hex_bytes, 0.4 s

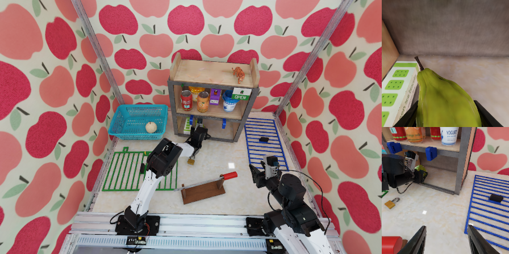R 300 662 304, -24 33 91, 97 0 26, 54. L 60 815 641, 14 32 94, 99 0 -15, 62. Camera 867, 0 78 62, 100 0 0

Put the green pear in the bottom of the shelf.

80080080080080080069A8407FB8D380A8107FF7BB
